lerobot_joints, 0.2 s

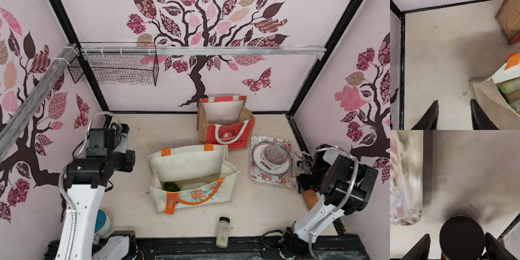R joints -32 107 68 -62 8 -35, 225 -472 30, -23 -2 -97, 6 -100 0, 68. L joints -1 60 77 -67 3 8, 256 295 289, 64 -5 -77, -14 -99 -5, 39. Camera -124 68 896, 64 -3 -77, -2 -100 2
{"right_j1.pos": -32.3, "right_j2.pos": 106.8, "right_j3.pos": 67.6, "right_j4.pos": -61.8, "right_j5.pos": 7.6, "right_j6.pos": -34.7, "right_grip.pos": 71, "left_j1.pos": -1.1, "left_j2.pos": 59.6, "left_j3.pos": 76.6, "left_j4.pos": -67.5, "left_j5.pos": 3.1, "left_j6.pos": 8.0, "left_grip.pos": 40}

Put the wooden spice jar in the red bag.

{"right_j1.pos": -32.6, "right_j2.pos": 106.8, "right_j3.pos": 66.7, "right_j4.pos": -59.7, "right_j5.pos": 7.6, "right_j6.pos": -35.0, "right_grip.pos": 59, "left_j1.pos": 0.5, "left_j2.pos": 60.8, "left_j3.pos": 75.9, "left_j4.pos": -72.1, "left_j5.pos": 0.2, "left_j6.pos": 12.7, "left_grip.pos": 60}
